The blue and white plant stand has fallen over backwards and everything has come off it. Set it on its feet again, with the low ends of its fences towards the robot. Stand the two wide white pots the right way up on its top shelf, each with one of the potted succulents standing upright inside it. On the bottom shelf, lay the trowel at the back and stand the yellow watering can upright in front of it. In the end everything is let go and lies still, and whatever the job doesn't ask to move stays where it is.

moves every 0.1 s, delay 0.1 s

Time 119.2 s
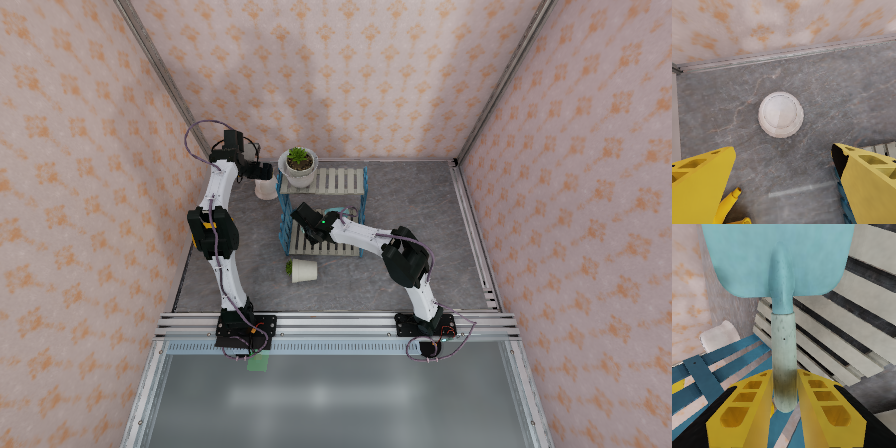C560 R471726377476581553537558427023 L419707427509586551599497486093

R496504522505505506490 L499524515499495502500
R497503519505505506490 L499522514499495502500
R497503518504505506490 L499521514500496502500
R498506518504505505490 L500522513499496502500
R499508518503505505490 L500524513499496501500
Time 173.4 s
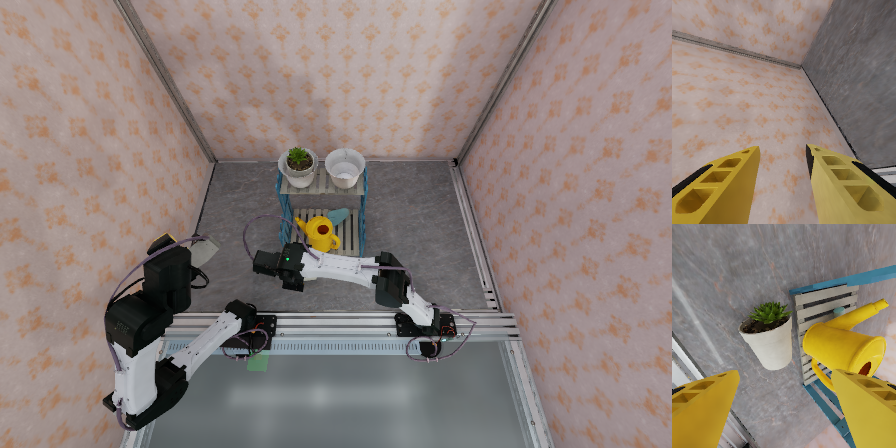C560 R465717333499590543515457589093 L399650322459538583539590479044

R485532492507491488500 L496515469514495477500
R487533492506491488500 L504518474513497473500
R496523495505494490500 L515516490509499470500
R501514499504496492500 L523514503506500469500
R504509500503497494500 L528506517504500469500
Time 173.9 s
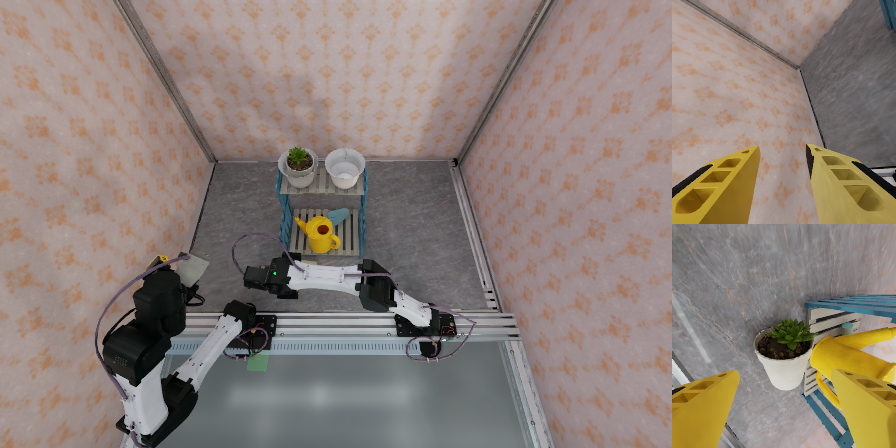C560 R459725331501588548505452587093 L398657314461540583561579491044

R505509500502498494500 L531500528502499470500
R505510499501498493500 L527496529502500476500
R506510498501498493500 L524494533504498477500
R506510498501498494500 L521491534508496477500
R506509498500498494500 L520489536510495477500
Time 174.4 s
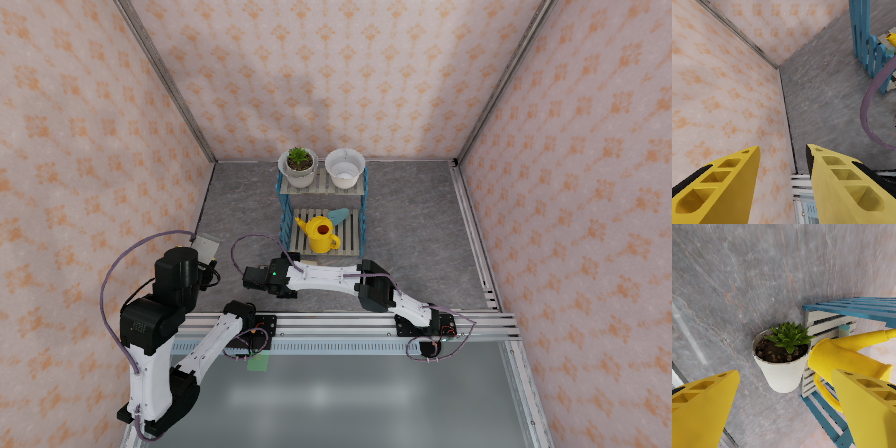C560 R458725331501587550504450586093 L406662323471555578580559488044

R506506498500499495500 L520495540509493476500
R506506499500500496500 L521501543508494475500
R506505499500500496500 L526500539509500478500
R505502499 L524502539510500478500
R505501499 L519506539511497477500
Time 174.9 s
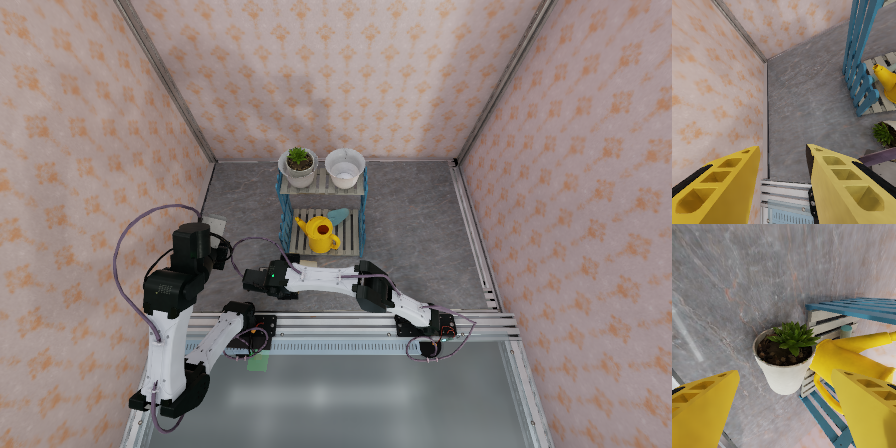C560 R458727331503586551501449586093 L411668335476565572592540495044

R504501499 L516506536511496478500
R502501499 L511508536511496479500
L508506535512497481500
L505505532513497483500
L506499530513499486500
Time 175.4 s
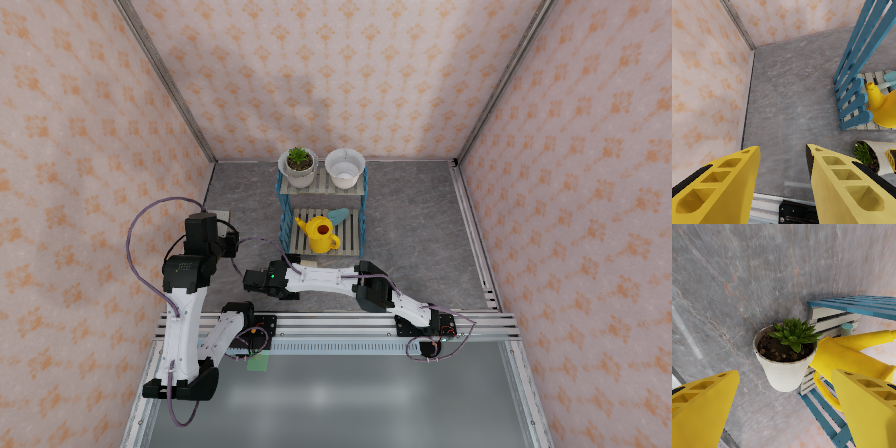C560 R459727331504586551500449586093 L413679344483571568598520504044

L507493528514500489500
L505491524513500491500
L503490521513500492500
L501490518512500493500
L501489517512501494500
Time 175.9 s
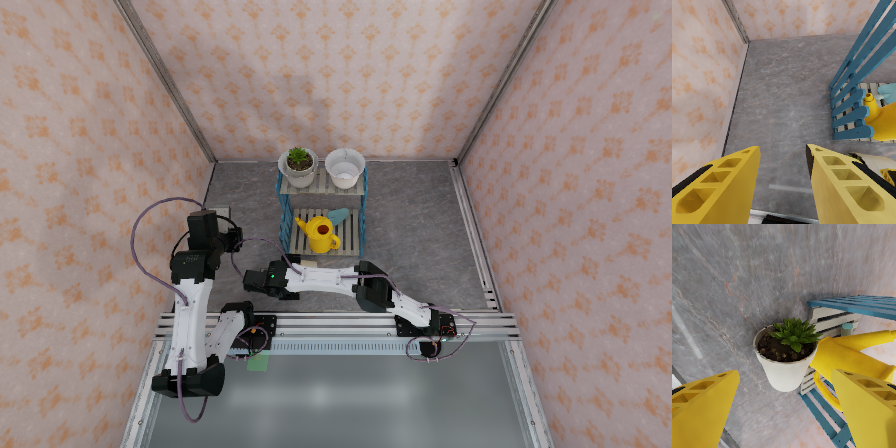C560 R459727331504586551500449586093 L413685350488572569599509509044

L502489516512501495500
L502489516512501495500
L502489516511501496500
L502486515511501497500
L502483513511502498500
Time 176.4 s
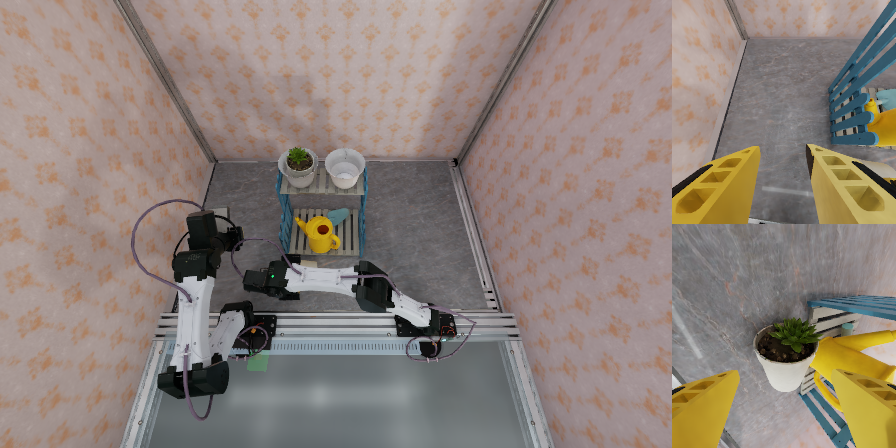C560 R459727331505586551500449586093 L412688352490572569599504511044

L502482512511502498500
L502482511511502499500
L503482510511502499500
L503483510510502499500
L502485509509502499500
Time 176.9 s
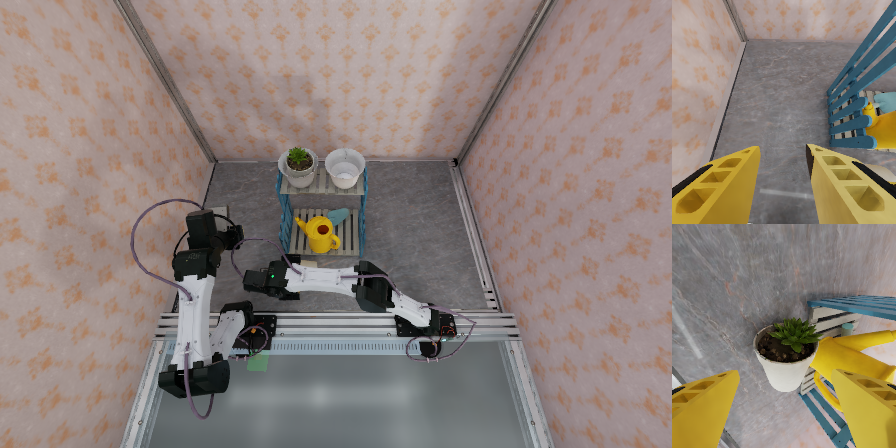C560 R459727331505586551500449586093 L412687353491570571599502510044

L501488507507501500500
L500491504505500500500
L500494501503500501500
L501497499
L501498499
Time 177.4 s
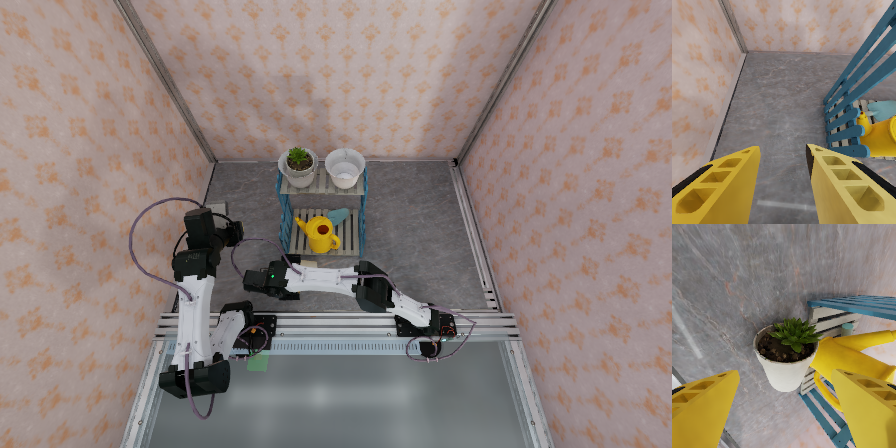C560 R459727331505586551500449586093 L413685355492566575600501510044

hold
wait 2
R500503502
R500506504499501501500
R499513509
R497517513499502503500
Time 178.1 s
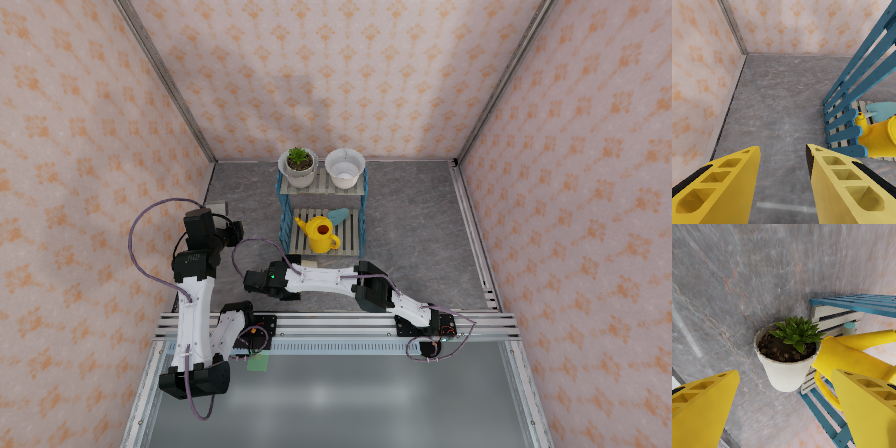C560 R460728330506586550499450586093 L413684355493565575600500509044

R494514513500501504500
R492513515500501504500
R490512515500501504500
R490512514500500504500
R491511513500500504500
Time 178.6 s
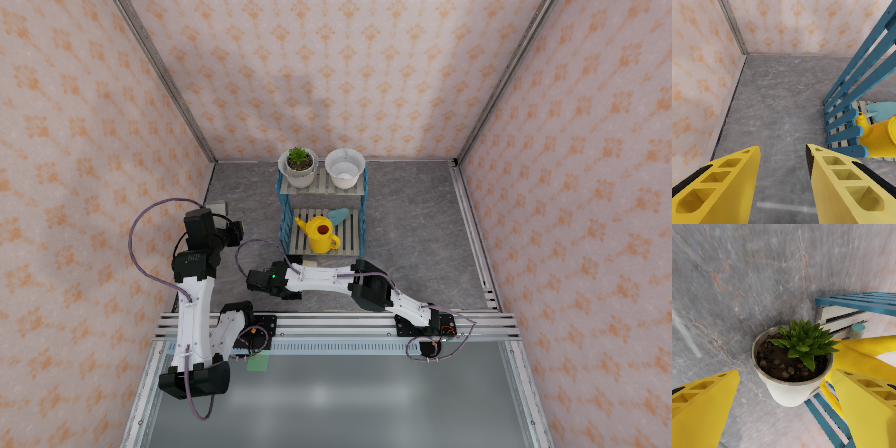C560 R460734333507586550500450586093 L413684355492565575600501510044

R492508511500500504500
R492508510499500504500
R493510509499499503500
R493512510499499503500
R494511508498499502500
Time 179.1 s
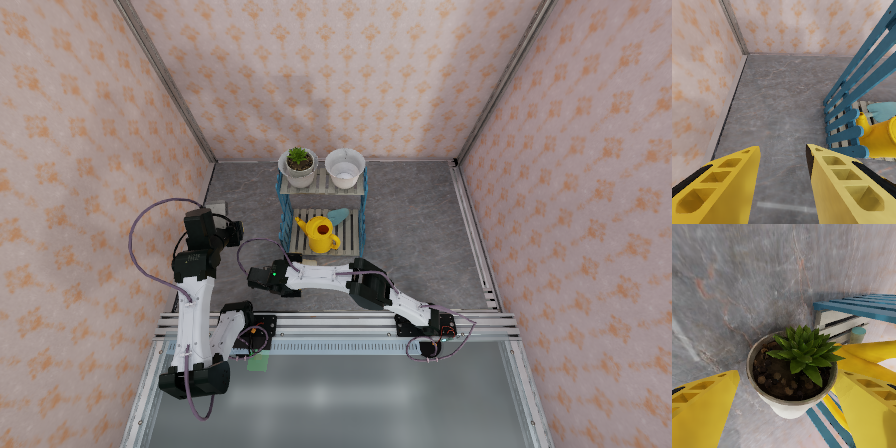C560 R460736335506586551501448586093 L413684355492565575600501510044

R494510506498499502500
R494508503497500502500
R495507502497500502500
R495506502497500502500
R495505502497500503500
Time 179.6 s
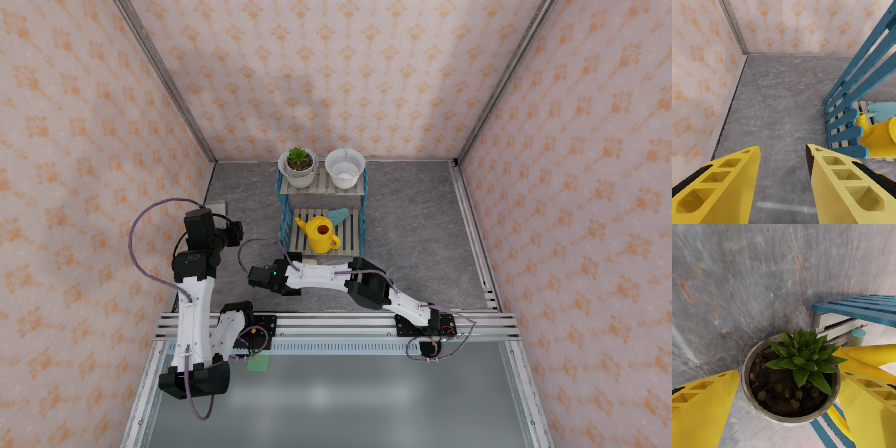C560 R459737337506585552501447585093 L413684355492565575600501510044

R495505501497499503500
R495504500497499502500
R497503498
R498501498
R499500498
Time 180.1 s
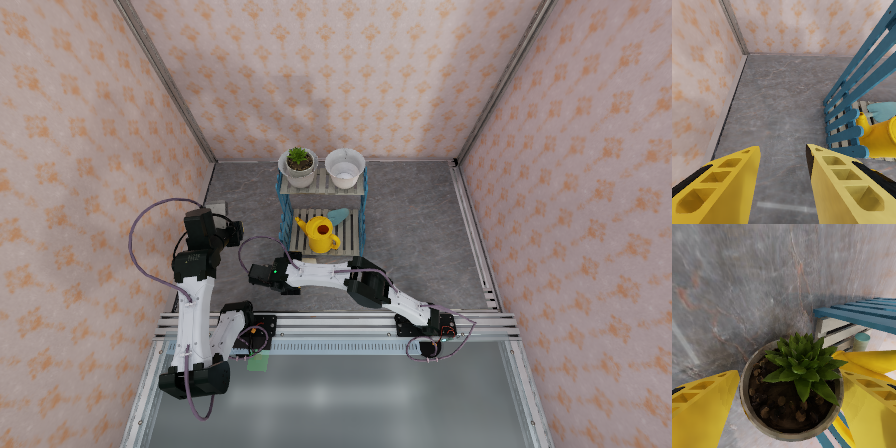C560 R458738338505586551502449586093 L413684355492565575600501510044

hold
hold
R500499500500501500493
R500499500500501500493
R500499500500500500486
R500498501500501500486
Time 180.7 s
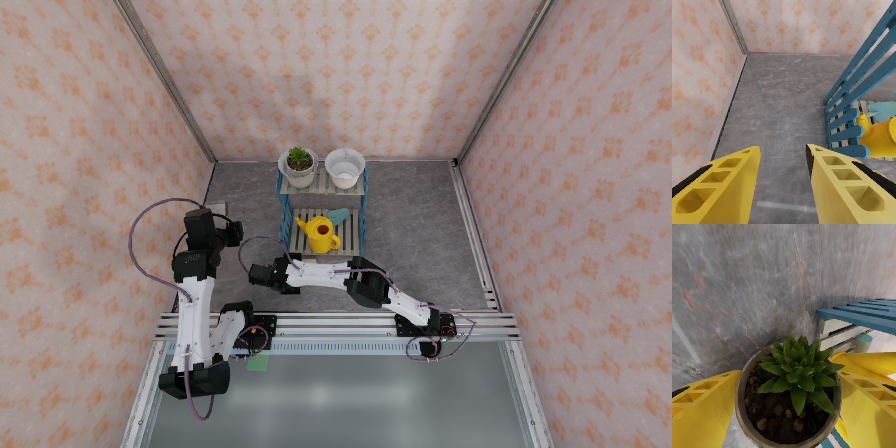C560 R458739337504587550501450587087 L413684355492565575600501510044

R500498501501501500486
R500498500501500500493
R501498501501500500493
R501498501501500500493
R501498501
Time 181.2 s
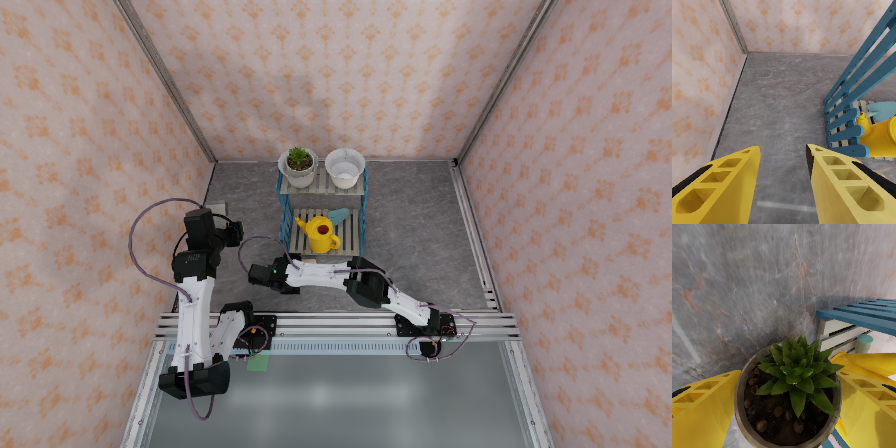C560 R458739337504587549501451587086 L413684355492565575600501510044

R501498501
R501498501
R501498501
R501498501
R501498501
R501498501
R501498501
R501498501
R501498501
R501498501
R501498501
R501491501
R501482501
R502462499499501502490
R504441497498502504490
R506422497495503510490
R511413496493505514490
R513428496494505512490
R516424504493507516490
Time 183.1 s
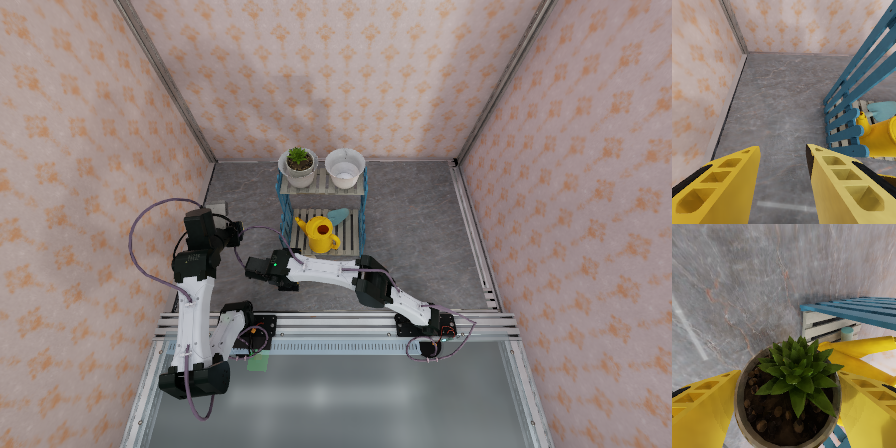C560 R459724336502589546504454589086 L413684355492565575600501510044

R519425509492508518490
R522420514492508522490
R516431510495506519490
R515427510496505522490
R515426510496504523490
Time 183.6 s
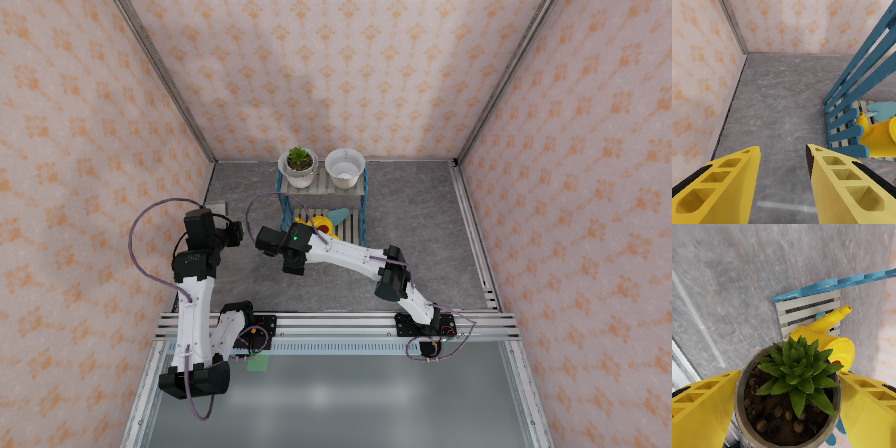C560 R466704343492591540520462590086 L413684355492565575600501510044

R517421511496504526490
R520411515499504530490
R515426509501503525490
R513425507502501526490
R511424507504501528490
